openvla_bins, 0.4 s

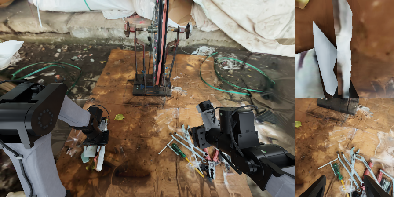R 196 117 497, -17 -3 99, 96 -21 16, 65. L -237 241 685, 5 61 79, 100 -6 -2, 8. Camera 711, 0 -61 -79

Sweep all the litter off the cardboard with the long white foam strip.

128 128 128 128 128 128 181 88 127 127 127 128 128 6
